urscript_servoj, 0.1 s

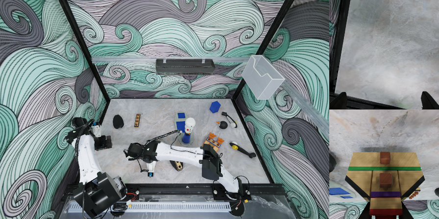R joints 76 131 119 -71 28 -105, 192 136 104, 49 0 -87, 3 100 1, 31. L joints 34 67 64 -73 5 17, 196 412 170, 25 6 -97, 27 -96 0, 94. Camera -138 68 869, 66 -1 -75, 0 -100 0
servoj([1.3282, 2.2819, 2.0780, -1.2322, 0.4942, -1.8250]) # right
rq_move(175) # right
servoj([0.5886, 1.1781, 1.1164, -1.2706, 0.0817, 0.3045]) # left
rq_move(11) # left

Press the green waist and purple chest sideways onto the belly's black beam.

servoj([1.3359, 2.1879, 1.9467, -1.1513, 0.5267, -1.6478]) # right
rq_move(255) # right
rq_move(12) # left
